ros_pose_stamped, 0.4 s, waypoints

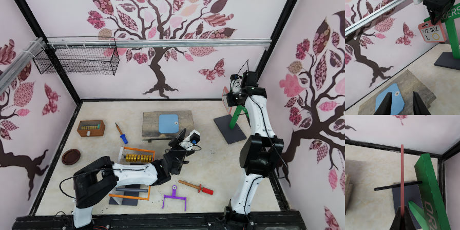R 519 -375 235, 64 4 -76, 13 -99 6, 4. L 330 -129 219, 93 -36 -2, -32 -81 -49, 29. Camera -124 -51 889, 64 -2 -77, -2 -100 0
right_pose: {position: {x: 0.5194, y: -0.3754, z: 0.2350}, orientation: {x: 0.937, y: 0.073, z: 0.343, w: 0.004}}
right_gripper: {position: 0.0038}
left_pose: {position: {x: 0.3296, y: -0.1292, z: 0.2190}, orientation: {x: -0.645, y: 0.304, z: -0.699, w: 0.052}}
left_gripper: {position: 0.0294}

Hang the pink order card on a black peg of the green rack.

right_pose: {position: {x: 0.5222, y: -0.3851, z: 0.2327}, orientation: {x: 0.937, y: 0.074, z: 0.342, w: -0.004}}
right_gripper: {position: 0.0000}
left_pose: {position: {x: 0.3297, y: -0.1294, z: 0.2187}, orientation: {x: -0.643, y: 0.304, z: -0.701, w: 0.054}}
left_gripper: {position: 0.0297}
